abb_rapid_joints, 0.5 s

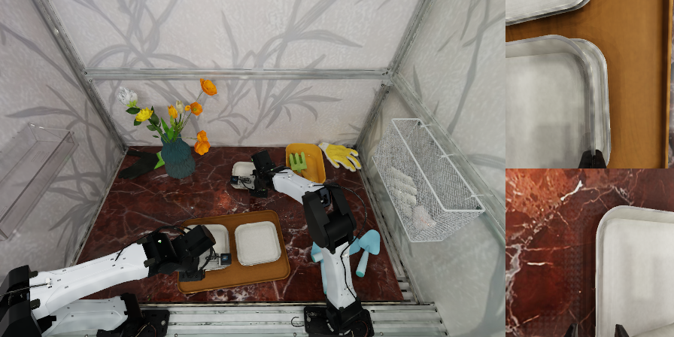R joints 29 121 89 -25 -7 -61, 463 -52 59, 43 34 -83, 90 -9 43, 26. L joints -58 68 46 -50 -6 32, 145 106 96, 26 -20 -95, -97 -5 -25, 3. Camera -123 -43 864, 65 -1 -76, -1 -100 0
T_ROB_R: MoveAbsJ [29.5,121.2,88.9,-24.7,-6.6,-61.0], vmax, fine, tool0;
T_ROB_R: g_MoveTo 25.9;
T_ROB_L: MoveAbsJ [-58.1,68.0,46.3,-50.4,-6.3,31.6], vmax, fine, tool0;
T_ROB_L: g_MoveTo 2.7;

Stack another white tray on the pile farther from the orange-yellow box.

T_ROB_R: MoveAbsJ [29.1,125.4,91.3,-23.0,-7.5,-61.6], vmax, fine, tool0;
T_ROB_R: g_MoveTo 26.1;
T_ROB_L: MoveAbsJ [-59.0,67.9,40.8,-43.6,-7.7,30.7], vmax, fine, tool0;
T_ROB_L: g_MoveTo 0.0;
